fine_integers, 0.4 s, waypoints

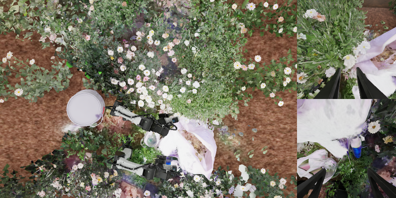R 276 -204 318, 45 0 -89, -1 -100 0, 94. L 325 122 373, 76 29 -59, 31 -95 -6, 36. Camera 126 266 2015, 2 -2 -100, 100 0 2
27603,-20362,31788,-30570,128,-7220,9400,32547,12185,37318,-26069,-3730,-13130,3561

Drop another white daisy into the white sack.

27600,-20360,31797,-30568,127,-7224,9400,36219,13129,34672,-26097,-3634,-13399,3644
